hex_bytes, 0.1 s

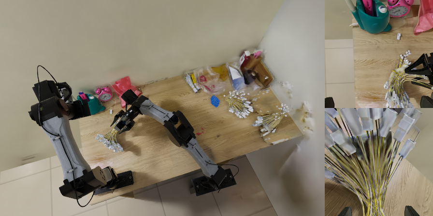R -249 910 353, -72 46 -52, -69 -46 56, 57. L -365 689 342, -11 90 42, 96 -2 28, 92. Camera 992, 0 89 46, 100 0 0

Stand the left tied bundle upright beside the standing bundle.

8038137FA7F18007F1CF6800800800800800800000
